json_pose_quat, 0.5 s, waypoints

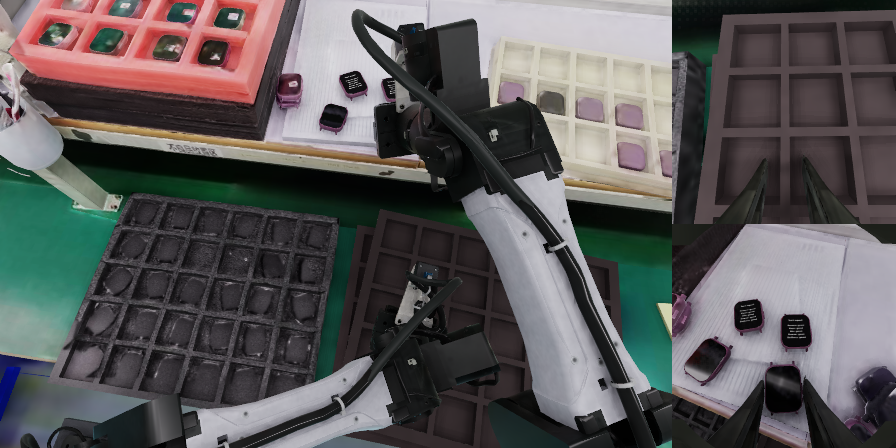R 527 -60 274, 67 22 -71, 31 -95 1, 39. L 294 -121 73, 57 -6 -82, -11 -99 -1, 33. Camera 170 -23 699, 40 6 -92, 14 -99 0
{"right": {"position": [0.527, -0.060, 0.274], "rotation": [0.057, -0.913, -0.149, -0.376], "gripper": 0.039}, "left": {"position": [0.294, -0.121, 0.073], "rotation": [0.012, 0.951, -0.054, 0.303], "gripper": 0.033}}

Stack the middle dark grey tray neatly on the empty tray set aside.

{"right": {"position": [0.526, -0.060, 0.274], "rotation": [0.060, -0.913, -0.147, -0.376], "gripper": 0.050}, "left": {"position": [0.294, -0.121, 0.074], "rotation": [0.015, 0.951, -0.056, 0.303], "gripper": 0.000}}
